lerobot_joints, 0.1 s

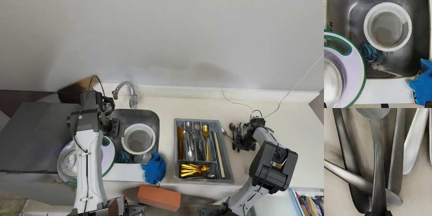R joints -25 109 73 -44 -1 -7, 347 -385 34, 17 -6 -98, -31 -95 0, 14. L joints 13 78 98 -85 6 12, 274 277 293, 43 -1 -90, 0 -100 1, 92. Camera -69 72 877, 63 0 -78, 3 -100 3
{"right_j1.pos": -24.6, "right_j2.pos": 108.5, "right_j3.pos": 72.9, "right_j4.pos": -44.4, "right_j5.pos": -0.9, "right_j6.pos": -6.6, "right_grip.pos": 15, "left_j1.pos": 13.3, "left_j2.pos": 77.8, "left_j3.pos": 97.8, "left_j4.pos": -85.1, "left_j5.pos": 6.3, "left_j6.pos": 12.1, "left_grip.pos": 100}

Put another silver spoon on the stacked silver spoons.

{"right_j1.pos": -23.3, "right_j2.pos": 111.7, "right_j3.pos": 92.3, "right_j4.pos": -57.4, "right_j5.pos": -1.9, "right_j6.pos": -7.9, "right_grip.pos": 0, "left_j1.pos": 13.3, "left_j2.pos": 77.8, "left_j3.pos": 97.8, "left_j4.pos": -85.1, "left_j5.pos": 6.3, "left_j6.pos": 12.1, "left_grip.pos": 100}
